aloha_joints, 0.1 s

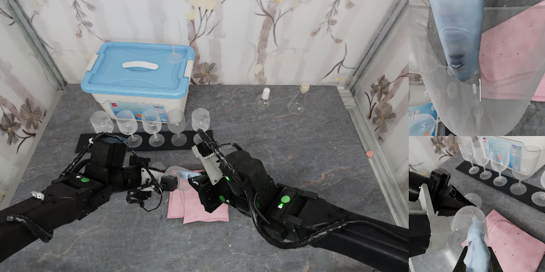R joints 51 81 47 2 -3 15, 258 26 163, 49 68 -54, 69 -69 -24, 21. L joints -22 79 37 -4 24 75, 304 119 100, 45 -60 -66, -80 6 -60, 7. Camera -6 -2 712, 58 2 -81, 2 -100 -1
[-0.378, 1.378, 0.649, -0.075, 0.415, 1.316, 0.07, 0.890, 1.417, 0.813, 0.041, -0.047, 0.265, 0.22]

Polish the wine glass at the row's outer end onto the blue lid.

[-0.378, 1.378, 0.649, -0.075, 0.415, 1.318, 0.00, 0.880, 1.419, 0.799, 0.060, -0.017, 0.984, 0.00]
